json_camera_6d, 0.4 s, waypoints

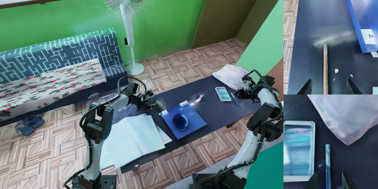R 684 -1 917, 8 3 100, 99 -7 -8, 36. L 42 68 910, 70 26 66, 29 75 -60, 50. Camera 802, -3 -62 -79
{"right": {"position": [0.684, -0.001, 0.917], "rotation": [-0.067, -0.997, 0.032, 0.994, -0.069, -0.079], "gripper": 0.036}, "left": {"position": [0.042, 0.068, 0.910], "rotation": [0.649, -0.614, -0.449, 0.293, 0.746, -0.598], "gripper": 0.050}}

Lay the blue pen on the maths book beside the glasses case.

{"right": {"position": [0.682, 0.020, 0.934], "rotation": [-0.037, -0.996, 0.076, 0.997, -0.042, -0.069], "gripper": 0.035}, "left": {"position": [0.037, 0.076, 0.916], "rotation": [0.657, -0.629, -0.415, 0.316, 0.730, -0.606], "gripper": 0.049}}
